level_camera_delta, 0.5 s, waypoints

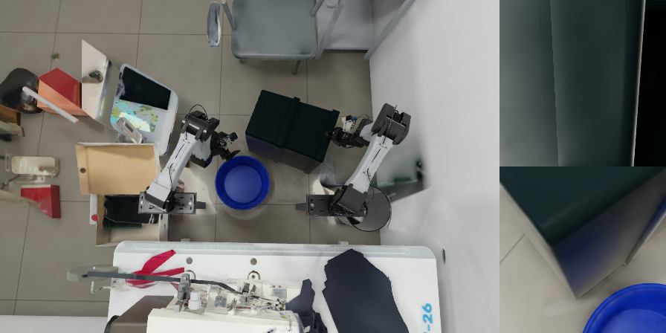R -82 1280 321, 65 66 37, 51 -2 -86, 89. L 396 1274 368, -54 75 38, 71 65 -28, 31. Camera 1705, 0 99 16, 100 0 0

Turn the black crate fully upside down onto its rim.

R500500500500500500501 L528494512498496495496
